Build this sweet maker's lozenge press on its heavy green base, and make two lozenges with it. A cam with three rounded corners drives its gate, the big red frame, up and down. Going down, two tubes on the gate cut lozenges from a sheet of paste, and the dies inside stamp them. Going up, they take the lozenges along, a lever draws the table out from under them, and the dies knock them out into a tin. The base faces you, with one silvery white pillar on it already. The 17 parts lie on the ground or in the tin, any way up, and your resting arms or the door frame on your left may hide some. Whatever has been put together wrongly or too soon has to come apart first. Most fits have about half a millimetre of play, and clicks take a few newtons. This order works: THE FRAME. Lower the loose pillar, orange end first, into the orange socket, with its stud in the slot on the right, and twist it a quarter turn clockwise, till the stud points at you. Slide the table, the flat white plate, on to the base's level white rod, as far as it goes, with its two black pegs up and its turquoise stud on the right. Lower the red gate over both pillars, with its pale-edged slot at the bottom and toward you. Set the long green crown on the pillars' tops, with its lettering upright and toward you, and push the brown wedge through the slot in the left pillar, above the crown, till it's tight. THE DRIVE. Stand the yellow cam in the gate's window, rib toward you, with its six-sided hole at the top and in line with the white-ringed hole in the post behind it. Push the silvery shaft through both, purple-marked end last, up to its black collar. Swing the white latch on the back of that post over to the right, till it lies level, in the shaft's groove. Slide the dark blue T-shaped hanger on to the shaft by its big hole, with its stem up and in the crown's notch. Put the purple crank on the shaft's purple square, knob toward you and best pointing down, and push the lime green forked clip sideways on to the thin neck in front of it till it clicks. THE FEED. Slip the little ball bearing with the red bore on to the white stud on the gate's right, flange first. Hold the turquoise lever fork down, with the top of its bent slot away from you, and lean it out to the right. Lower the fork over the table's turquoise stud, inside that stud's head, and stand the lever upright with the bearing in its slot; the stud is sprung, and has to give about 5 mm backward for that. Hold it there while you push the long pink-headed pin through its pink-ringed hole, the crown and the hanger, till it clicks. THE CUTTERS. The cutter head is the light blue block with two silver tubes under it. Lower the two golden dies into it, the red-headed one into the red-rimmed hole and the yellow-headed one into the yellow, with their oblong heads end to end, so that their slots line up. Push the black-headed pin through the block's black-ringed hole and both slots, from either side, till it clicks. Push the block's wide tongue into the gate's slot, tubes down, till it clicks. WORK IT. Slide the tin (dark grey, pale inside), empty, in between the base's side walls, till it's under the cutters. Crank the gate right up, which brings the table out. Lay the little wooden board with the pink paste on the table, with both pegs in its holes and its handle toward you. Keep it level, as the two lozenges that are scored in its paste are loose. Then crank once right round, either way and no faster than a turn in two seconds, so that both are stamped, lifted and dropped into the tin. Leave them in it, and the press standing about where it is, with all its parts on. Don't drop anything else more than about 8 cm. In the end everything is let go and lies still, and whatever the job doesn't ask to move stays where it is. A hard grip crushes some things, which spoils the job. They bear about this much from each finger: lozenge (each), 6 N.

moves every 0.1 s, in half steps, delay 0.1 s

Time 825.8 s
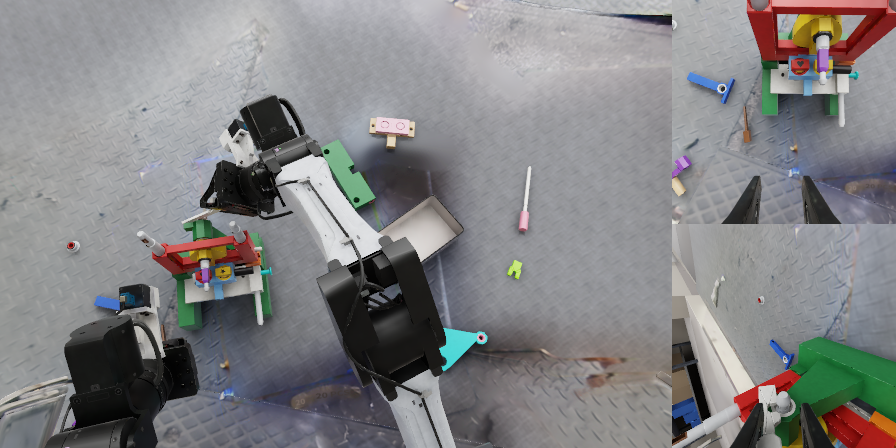C568 R449673327423563496563577511028 L443667271492587548599499516032

R529536500495500495500
R529536500496502493500
R527538499496502493500
R527538499496502493500
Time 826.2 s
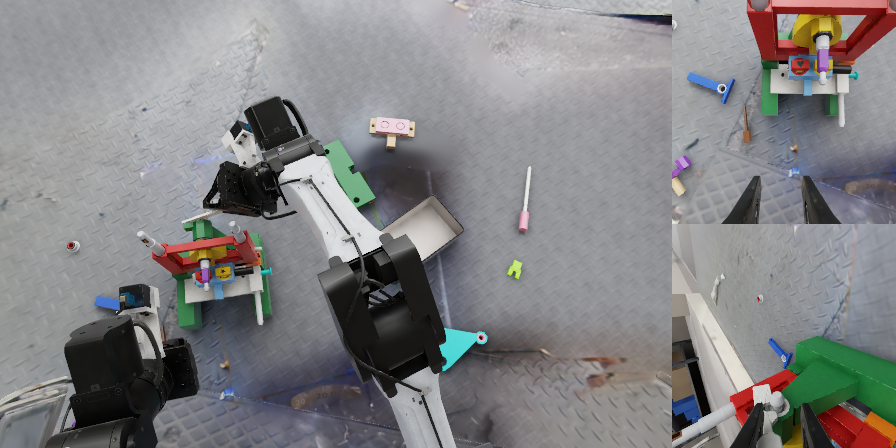C568 R449674327422563495562578512028 L443667271492587548599499516032

R529540500496502493500
R529544500496502493500
R530548498494502492500
R530548498494502492500
R528544498496502491500
R528542498496502491500
R526540497496502491500
